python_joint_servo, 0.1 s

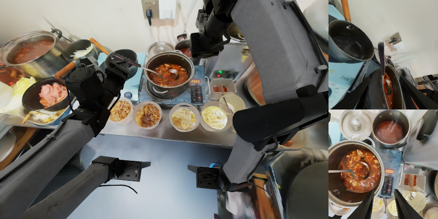R joints 18 118 136 -82 4 7, 446 -99 253, 41 7 -91, 16 -99 0, 45. L joints -3 63 33 21 4 -57, 382 205 240, 98 -12 -16, 7 -55 83, 64. Camera 58 -2 551, 43 7 -90, 8 -100 -4
right.servo_j([0.309, 2.064, 2.366, -1.439, 0.070, 0.124])
right.gripper.move(0.045)
left.servo_j([-0.045, 1.096, 0.579, 0.368, 0.077, -1.000])
left.gripper.move(0.064)

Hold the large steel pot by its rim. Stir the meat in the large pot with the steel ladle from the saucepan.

right.servo_j([0.317, 2.067, 2.379, -1.467, 0.073, 0.117])
right.gripper.move(0.046)
left.servo_j([-0.044, 1.066, 0.567, 0.346, 0.079, -0.998])
